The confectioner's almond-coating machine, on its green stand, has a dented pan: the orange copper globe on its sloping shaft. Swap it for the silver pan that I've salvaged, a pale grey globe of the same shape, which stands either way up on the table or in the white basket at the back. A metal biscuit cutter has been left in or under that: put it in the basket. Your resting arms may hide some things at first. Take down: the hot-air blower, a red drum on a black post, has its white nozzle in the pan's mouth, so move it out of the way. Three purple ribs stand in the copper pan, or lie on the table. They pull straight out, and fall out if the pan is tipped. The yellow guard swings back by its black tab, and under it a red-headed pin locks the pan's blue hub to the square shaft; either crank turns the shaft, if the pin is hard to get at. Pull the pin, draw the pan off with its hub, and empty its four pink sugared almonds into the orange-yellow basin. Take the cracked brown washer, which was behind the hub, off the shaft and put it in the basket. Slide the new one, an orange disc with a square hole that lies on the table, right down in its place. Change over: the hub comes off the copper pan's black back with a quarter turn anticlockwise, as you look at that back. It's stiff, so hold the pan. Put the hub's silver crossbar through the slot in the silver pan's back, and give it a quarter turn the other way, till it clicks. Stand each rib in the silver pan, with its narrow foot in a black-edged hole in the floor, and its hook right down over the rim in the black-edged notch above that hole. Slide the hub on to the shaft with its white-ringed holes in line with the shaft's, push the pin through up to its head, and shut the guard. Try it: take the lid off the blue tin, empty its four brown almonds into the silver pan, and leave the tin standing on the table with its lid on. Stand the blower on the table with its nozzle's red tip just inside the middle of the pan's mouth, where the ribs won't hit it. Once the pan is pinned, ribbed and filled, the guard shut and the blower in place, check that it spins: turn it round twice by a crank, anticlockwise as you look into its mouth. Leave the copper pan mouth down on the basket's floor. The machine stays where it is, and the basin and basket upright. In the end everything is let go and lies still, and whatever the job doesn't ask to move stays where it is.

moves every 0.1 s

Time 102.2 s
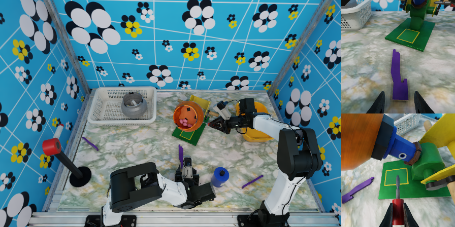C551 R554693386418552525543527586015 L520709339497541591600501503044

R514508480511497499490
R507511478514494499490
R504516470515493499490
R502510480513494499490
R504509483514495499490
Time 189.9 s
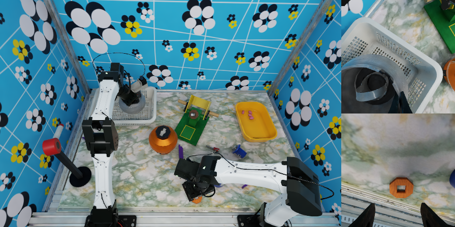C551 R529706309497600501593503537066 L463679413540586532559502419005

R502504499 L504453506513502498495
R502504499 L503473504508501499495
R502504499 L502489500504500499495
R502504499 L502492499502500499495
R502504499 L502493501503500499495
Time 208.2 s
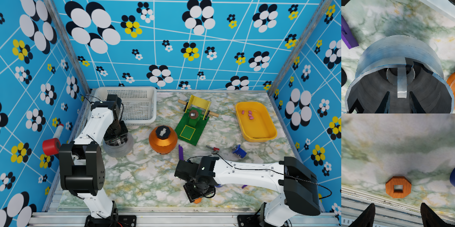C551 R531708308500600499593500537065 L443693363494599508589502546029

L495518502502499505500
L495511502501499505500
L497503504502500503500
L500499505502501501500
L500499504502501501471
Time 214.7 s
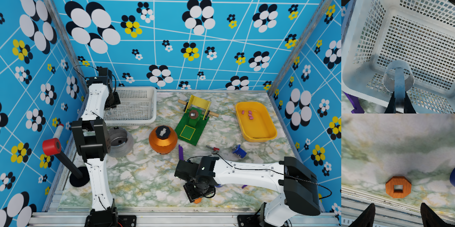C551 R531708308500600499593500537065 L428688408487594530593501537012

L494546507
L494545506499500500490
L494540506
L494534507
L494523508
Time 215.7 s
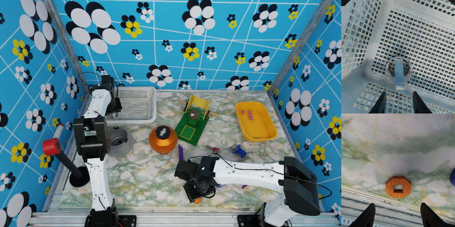C551 R531708308500600499593500537065 L428698410486594531593502536039

L495518500
L495518500
L495504498
L496490496498498499500
L500476494
L505465494
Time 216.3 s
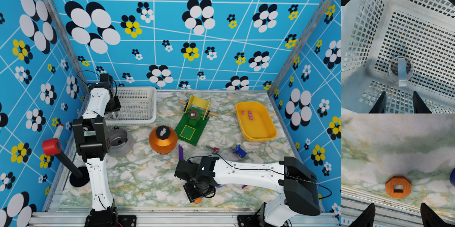C551 R531708308500600499593500537065 L427696409486594530593502537039

L505474494
L505487492
L504496492
L503496495
L502496499500500499500
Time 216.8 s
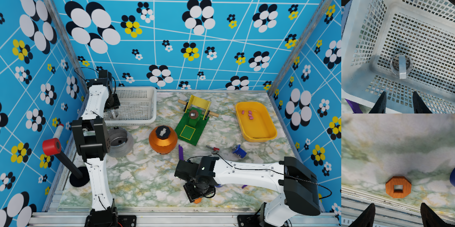C551 R531708308500600499593500537065 L427691408486595529593502537039

L502495501
L503495502
L503495502
L503497502
L503498501
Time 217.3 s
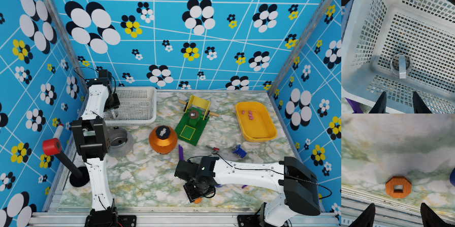C551 R531708308500600499593500537065 L427690408486595529593502537039

L503498501
L503498501
L503498501
L503498501
L503498501
L503498501
L502500501
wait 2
L502501501
L502501501
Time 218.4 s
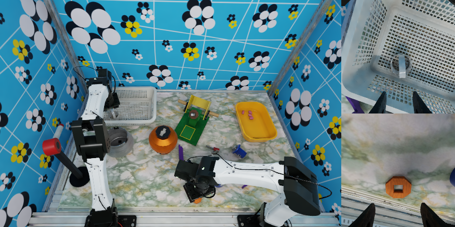C551 R531708308500600499593500537065 L427689408486594530593502537039

L501502501
L501503500
L501504500
L501503500
L501504500
L502504500
L502504500
L501504500
L501504500
L501503500
L519505496501503497500
L537506491502506496500
L562501486504509495505
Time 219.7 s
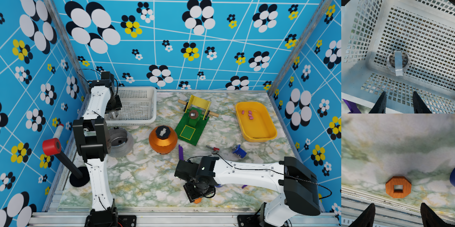C551 R531708308500600499593500537065 L432694405488596526594502535040

L579484487509512494505
L586470491515513494508
L584467491517513493506
L580472490516511493508
L578478489515511493506
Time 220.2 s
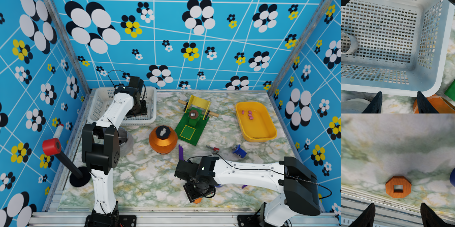C551 R531708308500600499593500537065 L467688399501592538599494514052

L578481488514511493509
L579481487515511493506
L579479488516511493508
L578478489516510493506
L580479494518510492500
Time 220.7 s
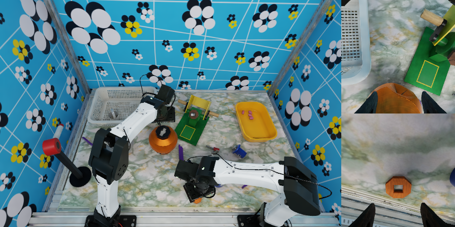C551 R531708308500600499593500537065 L502685391516586548599486492064

L580480498519510491500
L575496512519510492500
L570515524519510494500
L545520526514506497500
L522511521510502498500
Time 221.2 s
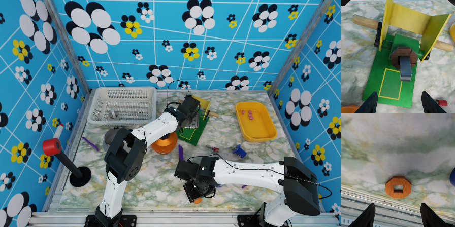C551 R531708308500600499593500537065 L529690391530577556595482474065

L507492515508500498500
L504483513508499497500
L502483511507499497500
L500483511506499498500
L500485510506499498500
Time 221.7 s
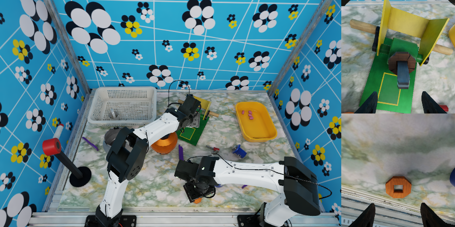C551 R531708308500600499593500537065 L530689392531575558595482474065

L500486509505499498500
L499489508505499499500
L499489508504499499500
L499489508505499499500
L499490507504499499500
L498492506504499499500
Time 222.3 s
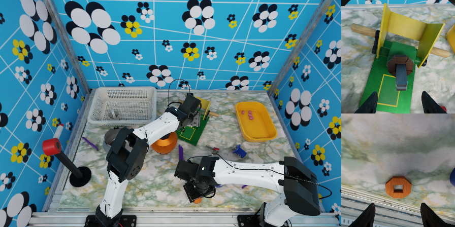C551 R531708308500600499593500537065 L530688393531574559595482474065

L498492506504499499500
L498492506504499499500
L498492506504499499500
L498492506504499499500
L498493506503499499500
L498494504
L498495503
L499496501
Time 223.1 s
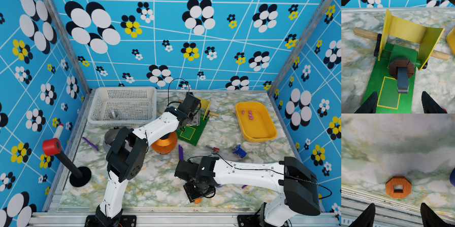C551 R531708308500600499593500537065 L530687394531573561595482474065

L499496501
L499496501
L499496501
L499496501
L499496501
L499496501
L499496501
L499496501
L499496501
L499496501
L505497509502500498500
L510498518503499496500
L514503523503499495500
L516514525502500496500
L514528521
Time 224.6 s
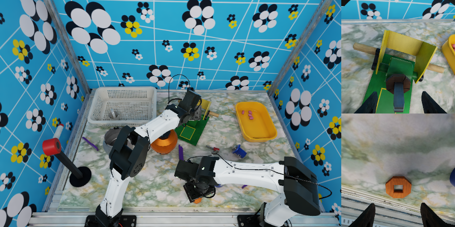C551 R531708308500600499593500537065 L533684401533568565594479475065

L513534518
L511525512
L509516507
L507511501498501500500
L506512499497501501500
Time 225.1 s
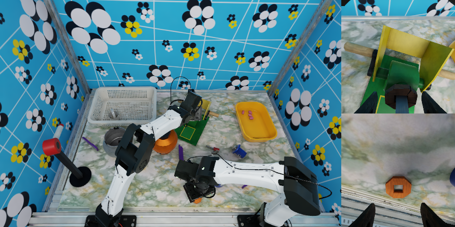C551 R531708308500600499593500537065 L534690405532569565595479475065

L505514498496501501460
L505516497496501501460
L504518496496501502460
L504518496496501502474
L503518496496501502485
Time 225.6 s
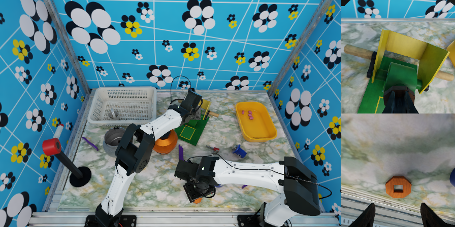C551 R531708308500600499593500537065 L535689405532568565595479475016

L503518496495501502485
L503518496496501502485
L498509486496501502490
L493501476495501502490
L490491470495501502490
L486482465495501503490
L488482470495501503490
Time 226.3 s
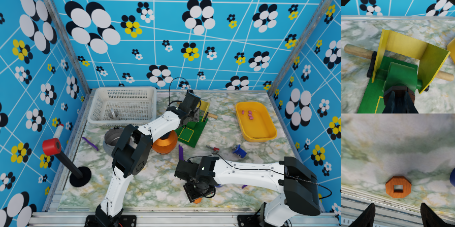C551 R531708308500600499593500537065 L532689401532569565595479475016

L492482476496501502490
L496482482
L497482485
L497482485
L497482485
L497482485
L497482485
L498485487
L498488490
L499491492499500500490
L499493495
L500496497
L501499499500500500490
L503499500
L505499502
L507499505
L508498507
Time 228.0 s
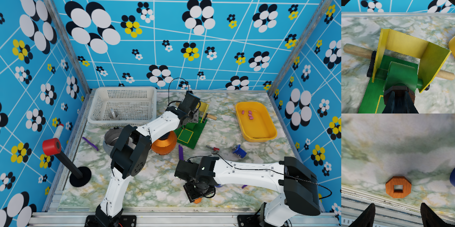C551 R531708308500600499593500537065 L531689400531571563595480476016

L510498509
L511498511
L512498514
L512498515503500498490
L513498517503500497490
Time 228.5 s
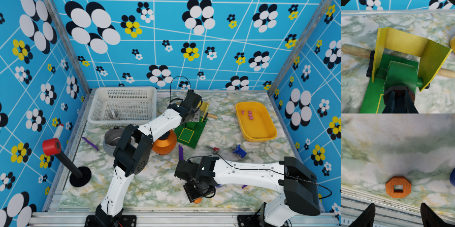C551 R531708308500600499593500537065 L532689401530573561595482475016

L513498518504500497490
L513498519504500496490
L513498519504499496490
L512498517504499496490
L511498516504499496490
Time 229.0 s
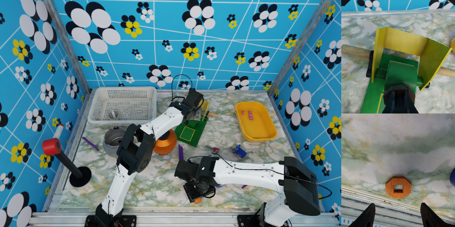C551 R531708308500600499593500537065 L534689403529574561595483475016

L510498514504499496490
L510498513504499496490
L509498513504499496490
L509498513504499495490
L509498513504499495490
L509498513504499495490
L509498513504499496490
L509498513504499495490
L509498513504499495490
L509498513504499496490
L506499508503500497490
L502500504502500498490
L499500501501500500490
L496501499500500501490
L497501499
L497501499
L497501499500500501540
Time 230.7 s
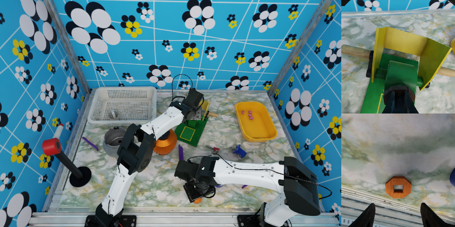C551 R531708308500600499593500537065 L534689403529574561595483475021

L497501499500500501540
L497501499500500501540
L497502498500500501519
L498502498500500501512
L498502497
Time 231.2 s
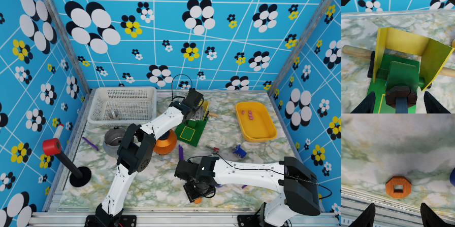C551 R531708308500600499593500537065 L533690404528574561595484475071

L499500498
L499500498
L499500498
L502501498501501500500
L504503498503502500500
L504507497503503500500
L504507496504504501500
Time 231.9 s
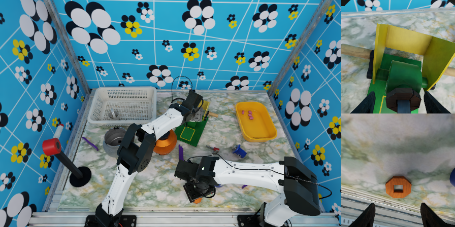C551 R531708308500600499593500537065 L533693404528573562595485474071

L505501497504503500500
L506497498504503500500
L506496498505503500500
L505497497504503500500
L503498496502502500500
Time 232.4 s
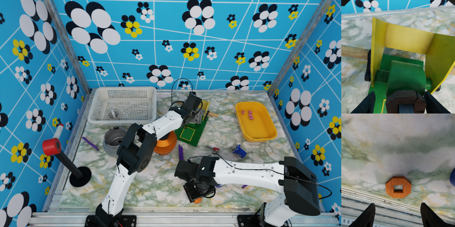C551 R531708308500600499593500537065 L533695404529571564595487471071

L503496496
L503496495
L503496495
L503497496
L502499496499500500500
L502499496
L503498496
L503498496
L503498496
L502498496
L503499496
L502499496
L502498496
L502498496
L502499496
L503498496
L503498496
L502498496
L502499496
L502498496
L503499496
L502499496
L502498496
L502499496
L503499496
L503498496
L502498496
L502499496
L502499496
L503498496
L503498496
L502498496
L502498496
L502499496
L503498496
L502499496
L502498496
L503499496
L503498496
L502498496
L503498496
L502499496
L506497493498501499500
L510496490497501498500
L510496490497501498500
L509496492
